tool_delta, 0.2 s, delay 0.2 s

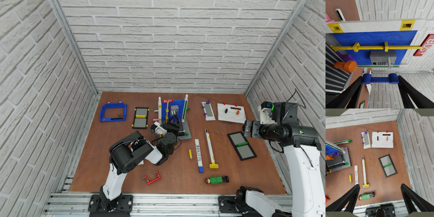R 410 606 365, 8 83 55, 99 1 -15, 88. L 73 752 507, 23 4 97, 3 -100 3, 71. Camera 897, 1 78 62, 100 -1 0

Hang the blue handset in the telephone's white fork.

R500500500500500500499 L505513510495502497488
